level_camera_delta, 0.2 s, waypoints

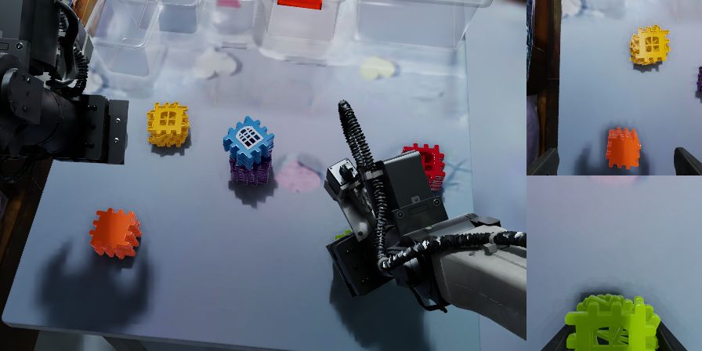R 105 718 291, -22 90 37, 87 0 50, 57. L -220 570 372, 3 91 41, 100 0 -7, 86. Camera 733, -2 87 49, 100 2 0

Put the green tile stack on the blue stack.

R500492500499500500459 L500500500500500500501
